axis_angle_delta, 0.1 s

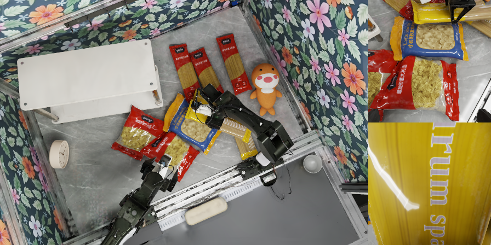R 260 -189 84, -6 16 -98, 69 -71 -16, 65. L 150 81 234, 43 -59 -68, -80 -59 0, 95. Camera 51 44 1524, 17 -7 -98, -41 -91 0

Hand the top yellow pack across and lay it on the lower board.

right position: -0.4 0.8 4.6; rotation: -0.04 0.02 -1.00 9.2; gripper: 4.5
left position: 0.0 0.0 0.0; rotation: 0.87 0.48 0.06 0.1
